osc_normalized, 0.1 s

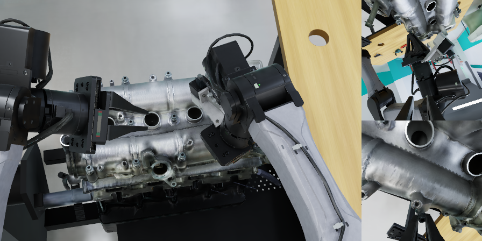R 319 -98 215, 10 4 -99, 57 -82 2, 12. L 299 51 371, 15 -85 -51, 91 -8 40, 19. Camera 0 2 987, 44 -2 -90, -1 -100 1

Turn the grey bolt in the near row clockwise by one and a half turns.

[0.000, 0.000, 0.000, 0.030, 0.011, -0.265, 0.84, 0.000, 0.000, 0.000, 0.000, 0.000, 0.000, 0.56]
